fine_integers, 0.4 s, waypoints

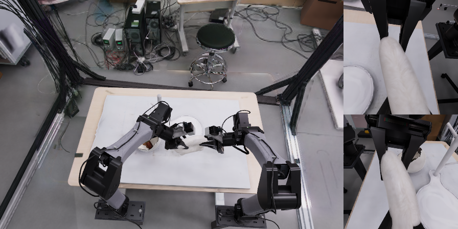R 273 -82 187, 4 92 -39, 100 -2 5, 20. L 259 -12 186, -11 -77 -63, -99 2 15, 29. Camera -104 34 1022, 52 2 -85, 5 -100 0
27317,-8207,18747,-14991,-15233,-10475,1978,25880,-1200,18640,16997,-16090,6440,2934

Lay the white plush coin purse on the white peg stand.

27262,-8160,18887,-14956,-15023,-10532,1306,26137,-1214,18683,16948,-16178,6546,1305
